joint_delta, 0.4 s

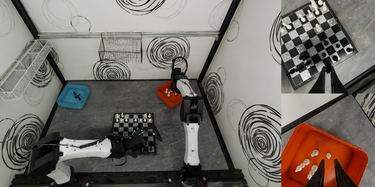R joints -1 143 126 -47 15 27, 585 -354 61, 43 -25 -87, -51 -86 0, 23. L joints -72 94 59 -31 -19 -39, 160 -31 84, 43 -26 -87, -51 -86 0, 13. Camera -135 -55 896, 64 -2 -77, -2 -100 0

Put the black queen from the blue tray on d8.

R500514490525500499499 L500513487521497500496
